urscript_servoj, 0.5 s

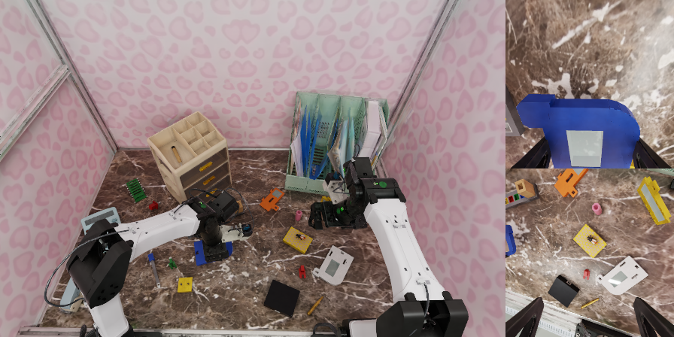R joints 3 80 78 -74 -14 -3, 275 -251 214, 22 26 -94, 15 -96 -23, 96. L joints -41 105 73 -51 0 35, 265 67 66, 8 -7 -99, -97 -23 -6, 76. Camera -103 -57 912, 63 2 -77, 1 -100 -1
servoj([0.0509, 1.3889, 1.3552, -1.2940, -0.2521, -0.0580]) # right
rq_move(0) # right
servoj([-0.7223, 1.8382, 1.2756, -0.8958, -0.0040, 0.6058]) # left
rq_move(54) # left

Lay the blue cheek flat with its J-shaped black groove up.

servoj([0.1841, 1.6465, 1.5371, -1.3927, -0.6124, 0.1890]) # right
servoj([-0.7693, 1.4879, 0.9656, -0.4915, -0.0713, 0.6878]) # left
rq_move(91) # left
